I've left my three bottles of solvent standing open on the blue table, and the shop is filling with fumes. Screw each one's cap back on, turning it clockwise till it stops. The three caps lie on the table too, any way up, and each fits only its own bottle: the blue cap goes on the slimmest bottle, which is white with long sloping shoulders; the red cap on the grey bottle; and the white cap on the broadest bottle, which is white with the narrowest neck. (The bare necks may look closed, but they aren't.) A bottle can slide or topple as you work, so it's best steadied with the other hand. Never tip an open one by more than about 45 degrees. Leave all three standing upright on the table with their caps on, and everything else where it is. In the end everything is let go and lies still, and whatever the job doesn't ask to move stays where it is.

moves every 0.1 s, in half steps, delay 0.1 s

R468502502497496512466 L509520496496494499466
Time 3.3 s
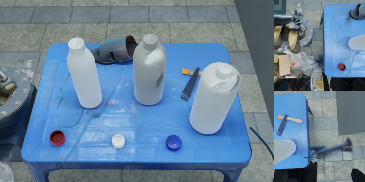C555 R593604350502589546600500496092 L413603351499588548600501500092

R439504505496492524466 L519540492493488496466
R430502507497492528485 L519538490493486496485
R419498510497492534500 L520532489497480497500
R409496509494492540500 L520532489498478499500
R417494509495492536500 L518530488500478500500
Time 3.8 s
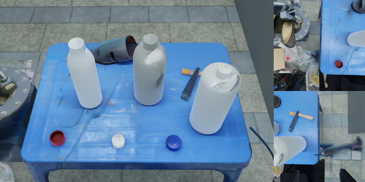C555 R583606350489590542599511501059 L417613349500591540600498505059

R413490510494494538500 L515534489500478500500
R407486507494492540500 L517538490498476499500
R416486505494494538500 L515532489498478499500
R414488506492494539500 L515534491500476500500
R405488506489492541500 L517536492500476500500
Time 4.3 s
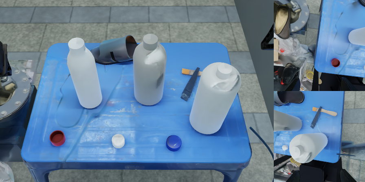C555 R568607351469588535595531505059 L422623346497594535599498515059

R414488506490492537500 L515530491500478500500
R411486508490492537500 L515534491500476500500
R407482509490492539500 L517538492502476499500
R414484506490492537500 L515534491502478499500
R412484506488492538500 L517534490502478501500
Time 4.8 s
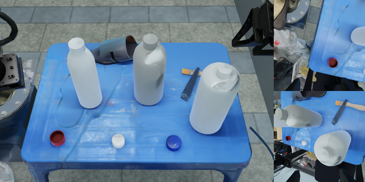C555 R552607352450583525586550508059 L426632344494595530596498526059

R406484502486490540500 L519538490502476501500
R415488501485490535500 L517534492502478501500
R413490500482490537500 L514536493500476500500
R409490501480490538500 L518538494502476501500
R416492497481490534500 L516536494500478500500
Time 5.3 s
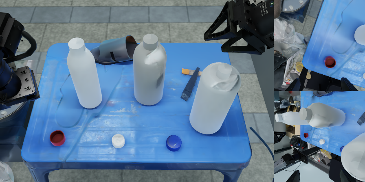C555 R537606355433572517574566510059 L431642341492596526593498536059

R415496494476488535500 L517542492500478500500
R411494493474486537500 L518546494500476500500
R421494492475488533500 L516542494498478501500
R418496491472486534500 L516544494498476501500
R413492492474484537500 L520548495499476502500
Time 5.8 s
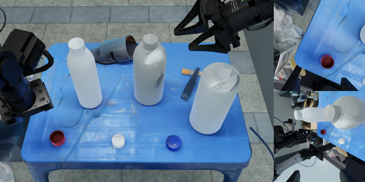C555 R521605356420559506560580508059 L436651338491597522588498547059

R422494490475484531500 L517544492499478502500
R425496487472484530500 L517544492498478501500
R426494489472484528500 L516540494500478500500
R429494488473482526500 L518542494499480502500
R450498485477486519500 L509528496501484502500
